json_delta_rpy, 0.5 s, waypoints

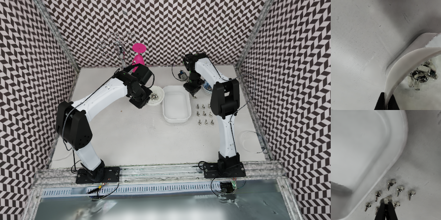R 412 -192 105, -2 -7 -100, 60 -80 5, 5. L 313 71 172, 24 -22 -95, 70 -63 32, 6. Camera -184 -2 891, 53 -3 -85, -4 -100 1

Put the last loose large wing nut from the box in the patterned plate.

{"right": {"position": {"x": 70.4, "y": -92.2, "z": 16.0}, "rotation": {"roll": -2.6, "pitch": -5.9, "yaw": 25.5}, "grip": 0.00}, "left": {"position": {"x": 34.3, "y": -125.2, "z": -19.0}, "rotation": {"roll": 2.1, "pitch": 2.3, "yaw": 1.4}, "grip": 0.00}}
